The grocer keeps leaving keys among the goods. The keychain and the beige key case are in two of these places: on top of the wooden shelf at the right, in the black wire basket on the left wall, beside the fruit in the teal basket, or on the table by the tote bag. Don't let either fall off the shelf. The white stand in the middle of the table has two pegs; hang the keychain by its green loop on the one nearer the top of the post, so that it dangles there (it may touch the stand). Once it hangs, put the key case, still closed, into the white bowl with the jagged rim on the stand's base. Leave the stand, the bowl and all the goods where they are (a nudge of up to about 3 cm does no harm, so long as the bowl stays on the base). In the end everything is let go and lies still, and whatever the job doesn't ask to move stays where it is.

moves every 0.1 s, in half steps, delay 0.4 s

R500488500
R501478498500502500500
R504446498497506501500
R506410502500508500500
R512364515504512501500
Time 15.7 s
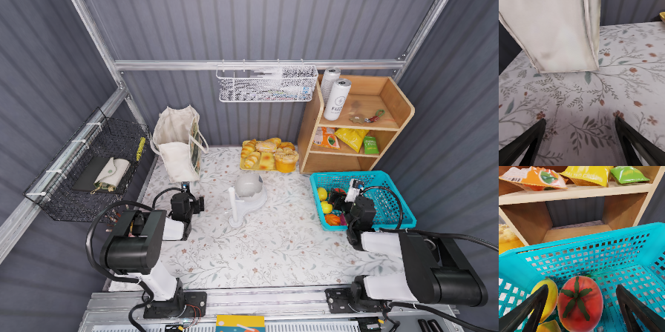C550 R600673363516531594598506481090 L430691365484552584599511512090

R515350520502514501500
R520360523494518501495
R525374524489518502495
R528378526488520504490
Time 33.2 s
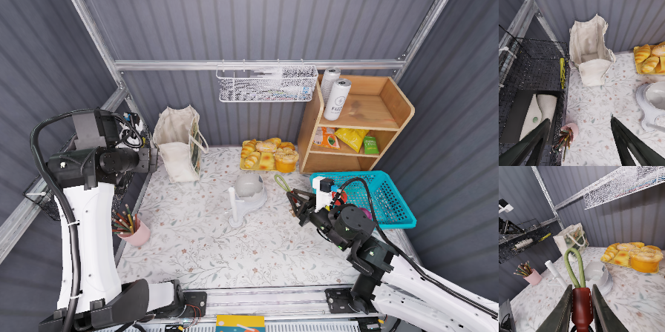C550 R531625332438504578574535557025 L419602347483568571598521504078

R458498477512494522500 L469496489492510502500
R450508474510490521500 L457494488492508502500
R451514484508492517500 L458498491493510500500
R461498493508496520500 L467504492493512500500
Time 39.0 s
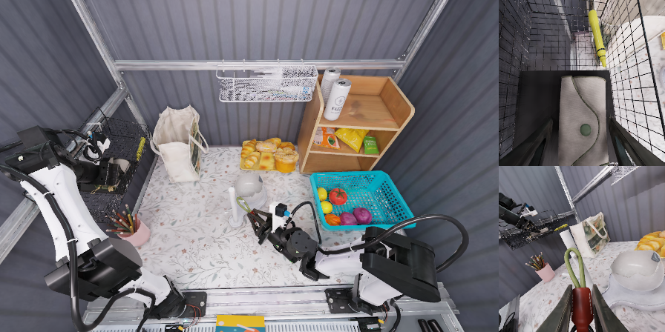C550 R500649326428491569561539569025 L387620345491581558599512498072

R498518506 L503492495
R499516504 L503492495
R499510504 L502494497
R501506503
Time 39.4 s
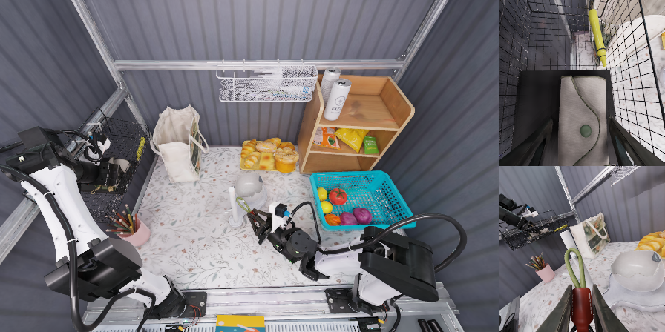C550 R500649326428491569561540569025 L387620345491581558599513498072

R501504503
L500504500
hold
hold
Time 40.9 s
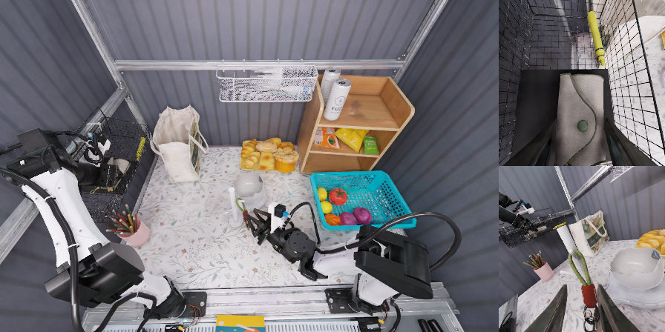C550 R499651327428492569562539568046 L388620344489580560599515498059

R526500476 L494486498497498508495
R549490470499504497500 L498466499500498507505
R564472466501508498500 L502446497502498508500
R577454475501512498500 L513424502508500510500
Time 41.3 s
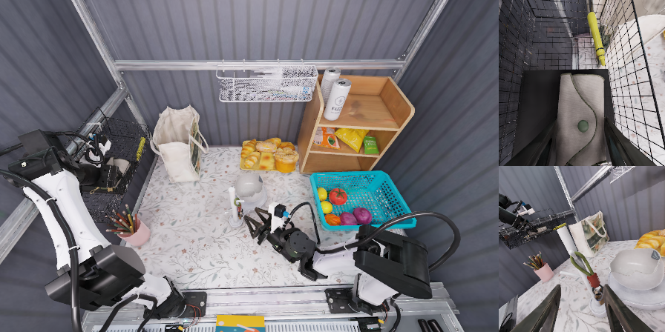C550 R499651327429491569562540568056 L388620344488579560599517498059

R582460485499518494500 L523420501508502510500
R567486494496516488500 L543430505507508512500
R547512498493512481500 L555438508507510512500
R527538499492508476500 L550462507503510509500
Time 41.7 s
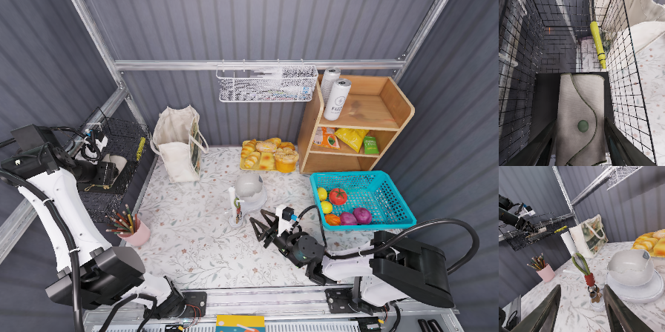C550 R507644323431487571562541567056 L388611344483576563597523499059

R514548500492506476500 L557474512501512510500
R508546498495504479500 L566480513499514512500
R507540497495502482500 L572478515499516512500
R506536494497500483500 L575484514499516512500
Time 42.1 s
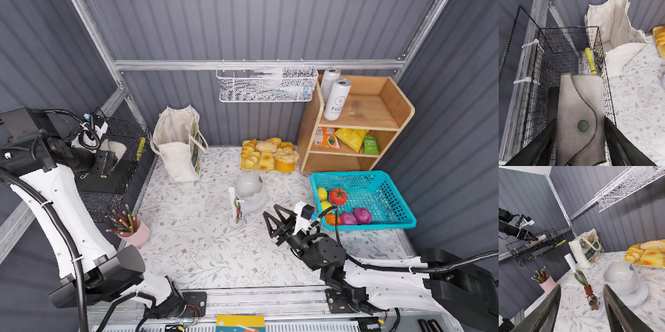C550 R516635322436484575564543563056 L396600346483571568595530493059

R506532494497500486500 L572490515497516512500
R505524496498500489500 L574500519493518510500
R502510497 L573512520491518511500
L569518522489518509500
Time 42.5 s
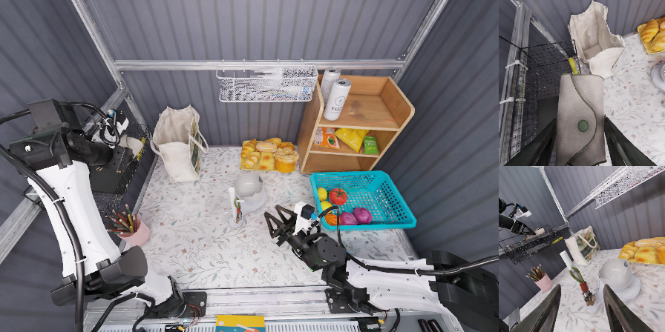C550 R516638322437489577567542561056 L407600350488572568592534481059

L567528526486518510500
L566540527483518510500
L565548529483518510500
L566550527484520513500
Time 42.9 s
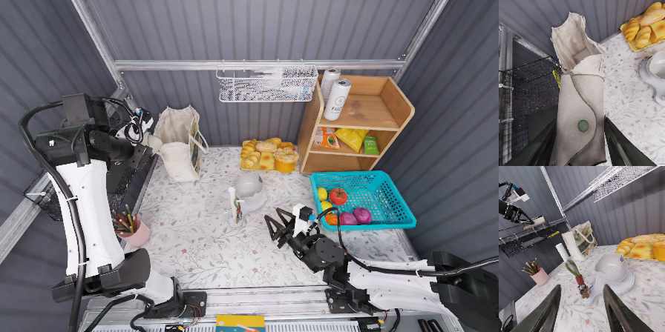C550 R517641322437493577569539561056 L422601352494573568587537467059

L540540522488512511500
L540542527488514511500
L545544530488516511500
L560552533487520513500
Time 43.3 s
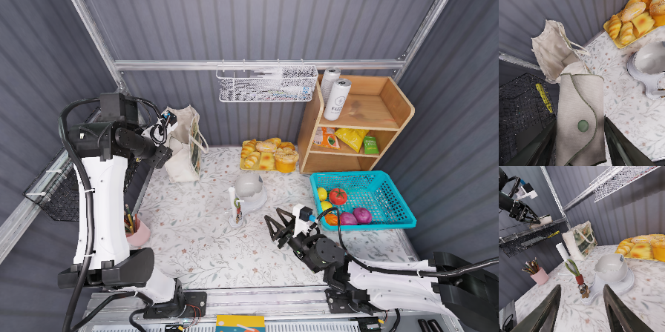C550 R517641322437493577569539561056 L434606355500578562580538453059

L548542530489516509500
L548544530489516509500
L550542529491518511500
L563550532488522511500
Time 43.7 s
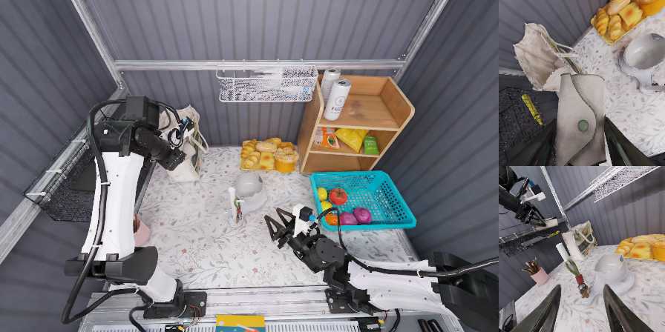C550 R517641322437493577569539561056 L443612358502582557573538443059

L552540527491518511500
L549544528491516511500
L552540527491518511500
L563546528489522512500
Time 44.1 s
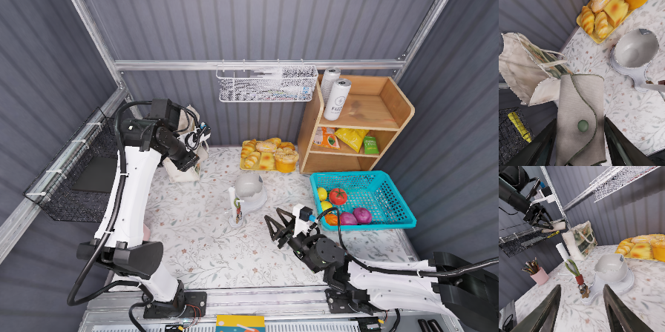C550 R517641322437493577569539561056 L452618360505586551564536433059

L549536523491516511500
L548542518491516511500
L548542515491516511500
L557550516488520511500
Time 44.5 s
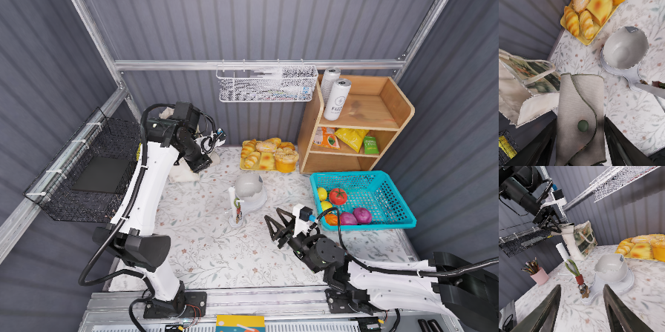C550 R517641322437493577569539561056 L461625363507589545555534424059

L545542516491516511500
L547550512488516511500
L545552508488516511500
L554560510487520513500
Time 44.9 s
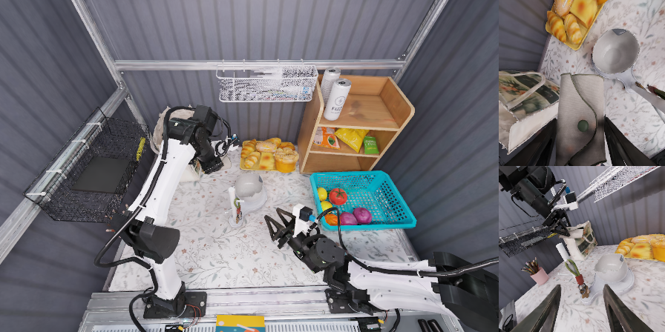C550 R517641322437493577569539561056 L469632366508592539546532417059

L540550508488514511500
L543554507489514512500
L539550507491514511500
L540552505491514511500
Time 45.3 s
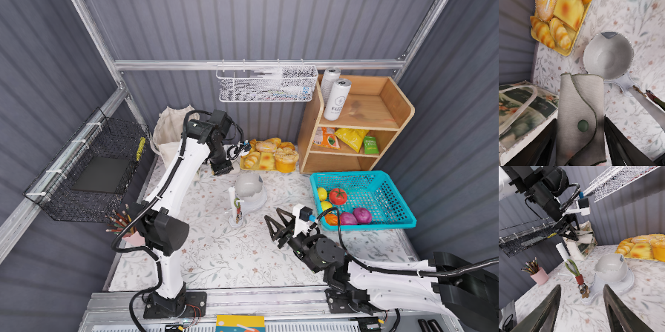C550 R517641322437493577569539561056 L478640367508594533536528411059

L533546508492512509500
L530540506494510508500
L523532506496508507500
L520528506496506507500
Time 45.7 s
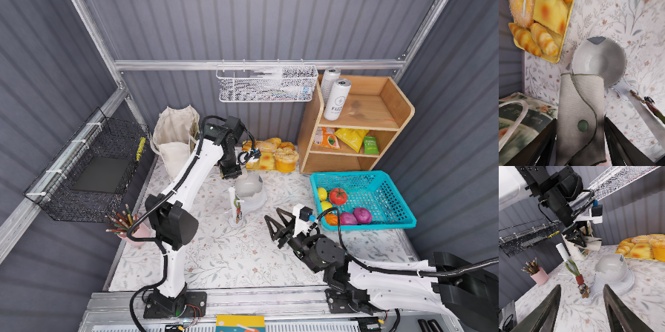C550 R517641322437493577569539561056 L484648368507596527528524407059

L518528505496506507500
L515528503496504507500
L512526501496504507500
L512524501496504507500
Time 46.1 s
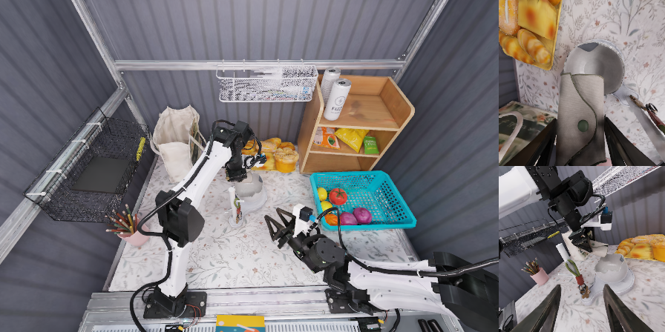C550 R517641322437493577569539561056 L488653368506597524523522405059

L510530499496502507500
L509530501496502507500
L507524500496502507500
L501524498496500507500
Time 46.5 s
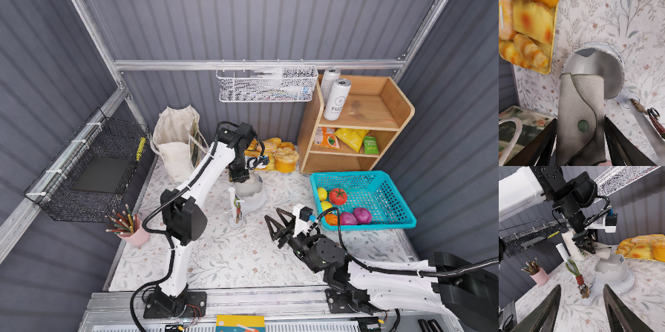C550 R517641322437493577569539561056 L491655369506597524521522405059

L499524497494500508500
L498520496496500507500
L498522496493500507500
L499522494493500507500
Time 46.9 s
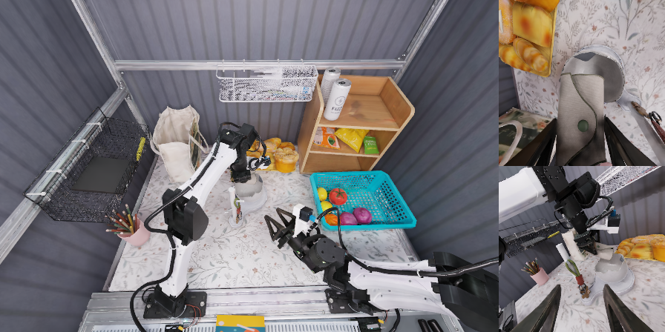C550 R517641322437493577569539561056 L492656369507597524520522404059

L497520493494500506500
L497508493
L496498495
L496496495
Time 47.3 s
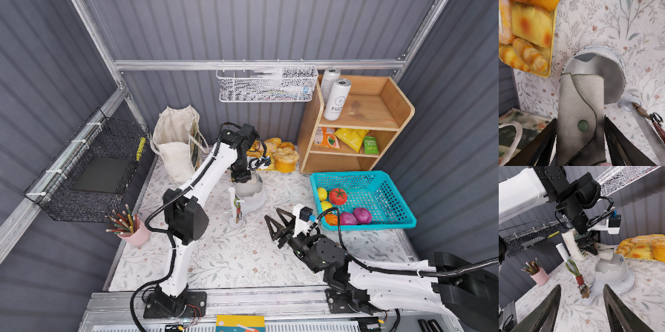C550 R517641322437493577569539561056 L492657369506597523519521404059

L496496495
L498496496
L498496499
L500496500
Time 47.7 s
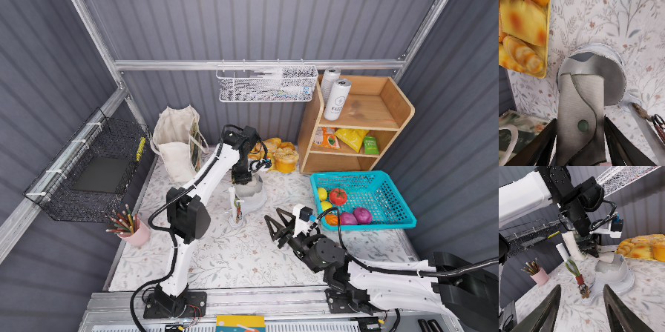C550 R517641322437493577569539561056 L492659369505598521519520404059

L498496499
L500496500
L500496500
L500496500
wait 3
L500504500499500502500
L500512500496500502500
L502530501491500506500
L503548502487500508500
L506562506484500509500
L508574506484500509500
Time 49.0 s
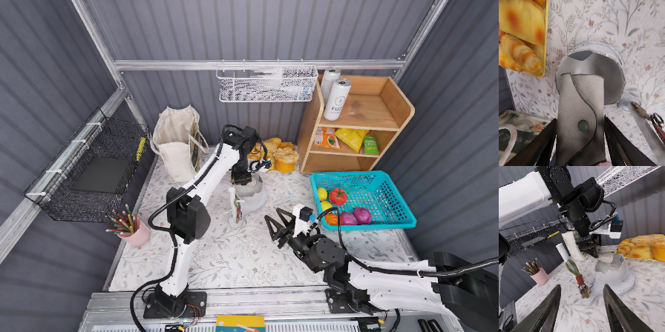C550 R517641322437493577569539561056 L492659368504598521519519404059

L509568504488500507500
L512556503493500503500
L514552504
L513552506
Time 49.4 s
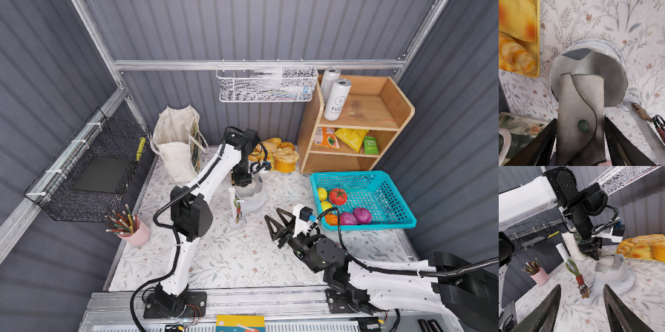C550 R517641322437493577569539561056 L492665369501599515518515403059

L512548508
L512546508
L510540507
L510534507
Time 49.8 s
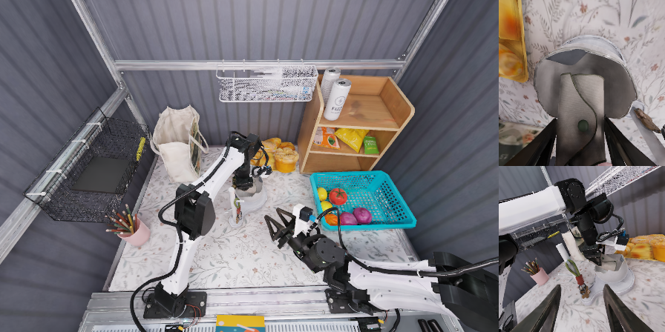C550 R517641322437493577569539561056 L493671368500599513517513402059

L508528506
L508526503
L504524501496498502514
L504524501496498502508
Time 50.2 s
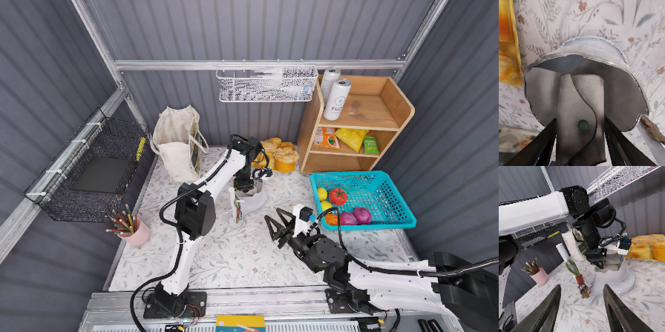C550 R517641322437493577569539561056 L494674369500599513517513402059

L503524499
L503522499
L503522499
L503520499
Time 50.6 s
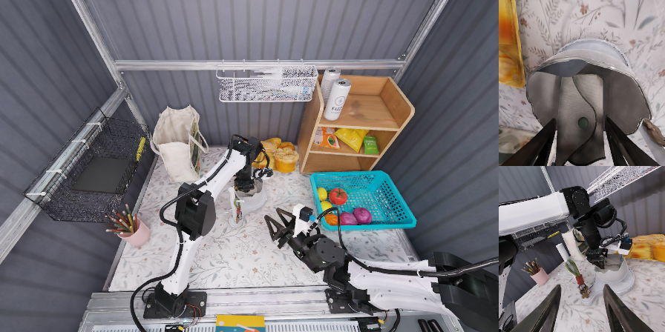C550 R517641322437493577569539561056 L494674369500599514517514402070

L502504501
L501488503
L501462503
L500444500
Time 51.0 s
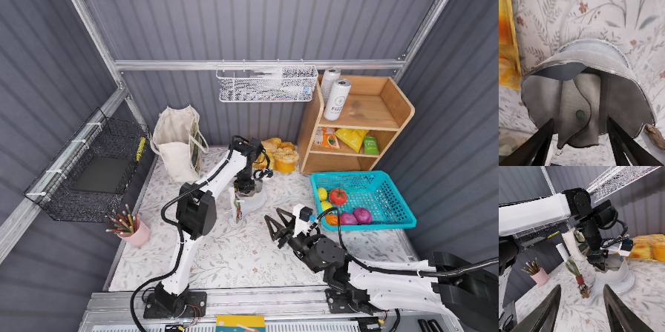C550 R517641322437493577569539561056 L494676369500599512517512402067

L495426497507500497500
L491418492508500496500
L485410490513500494507
L486384496523500487507
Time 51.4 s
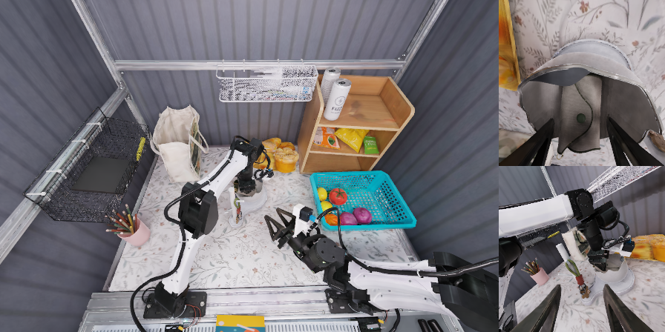C550 R517641322437493577569539561056 L495674371500599513518513402067

L488382499526500486506
L489390498526500486500
L493424500519500489500
L494452501512500493500
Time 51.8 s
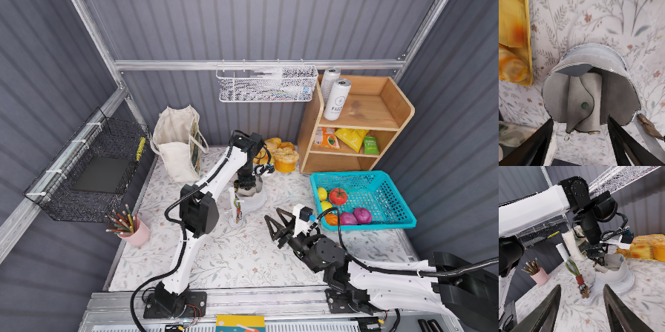C550 R517641322437493577569539561056 L495667370501599516518515403074

L493468503508500496500
L493470503508500496500
L493470503508500496500
L493470503508500496500
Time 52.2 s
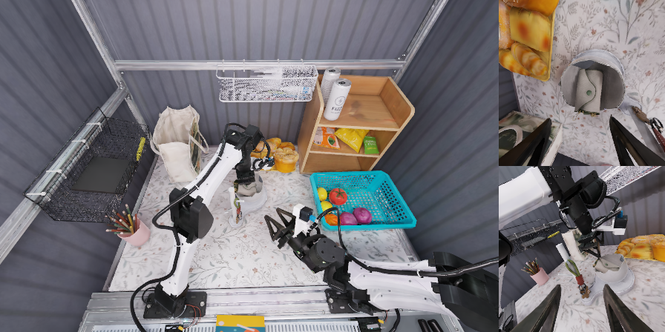C550 R517641322437493577569539561056 L495657370506597524519522404075

L492470502507500497500
L493472500507500497500
L496480499
L500490500
hold
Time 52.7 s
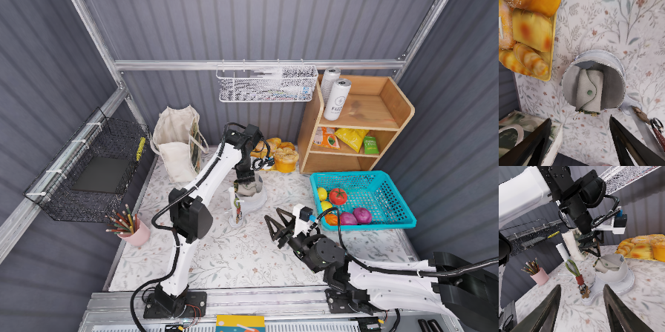C550 R517641322437493577569539561056 L495656370506597525519524405075

L502508501
L502508501
L502508501
L502508501
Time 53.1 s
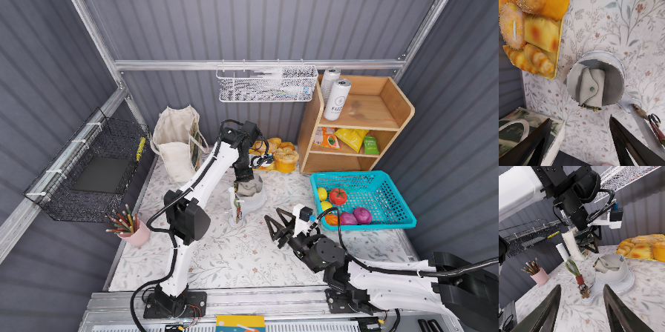C550 R517641322437493577569539561056 L494652370508596528520526405075

L502508501
L502508501
L500508500
L500508500
L500506500
L500504500
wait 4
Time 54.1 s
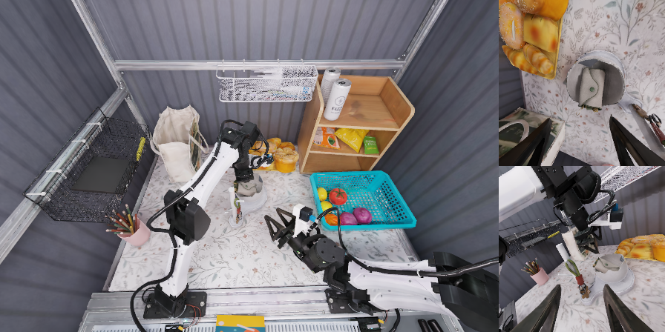C550 R517641322437493577569539561056 L494653370508596528519526405075

hold
hold
hold
hold
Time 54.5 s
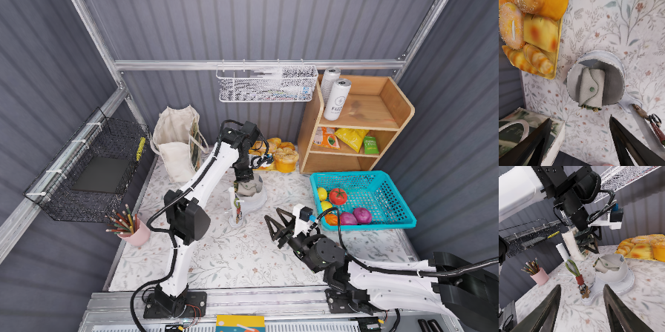C550 R517641322437493577569539561056 L494653370508596528519526405075

hold
hold
hold
hold
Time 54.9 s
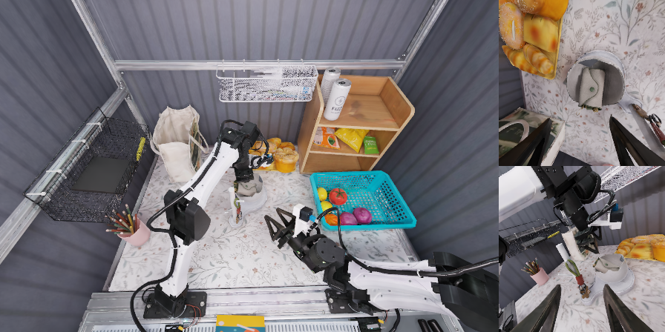C550 R517641322437493577569539561056 L494653370508596528519526405075

hold
hold
hold
hold
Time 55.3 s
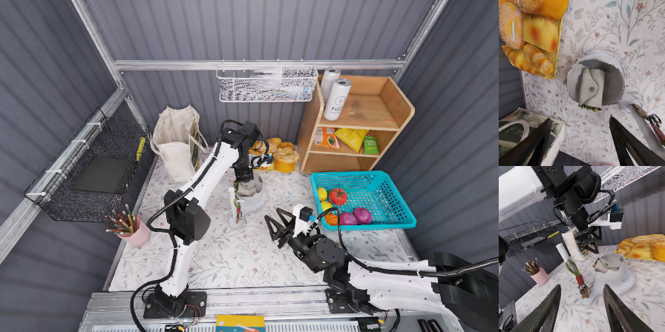C550 R517641322437493577569539561056 L494653370508596528519526405075

done
